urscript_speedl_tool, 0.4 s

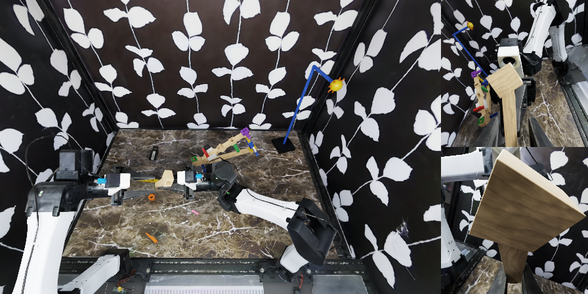R -169 543 298, -97 -19 -16, -9 -34 94, 15. L -193 500 274, 96 22 19, 9 39 -92, 33. Camera 892, 1 77 64, 100 -1 0

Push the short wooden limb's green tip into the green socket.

speedl(in_tool([-0.001, 0.003, -0.002, 0.00, 0.00, 0.00]), a=5) # right
rq_move(255) # right
speedl(in_tool([-0.001, -0.021, -0.010, 0.07, -0.02, 0.00]), a=5) # left
rq_move(164) # left
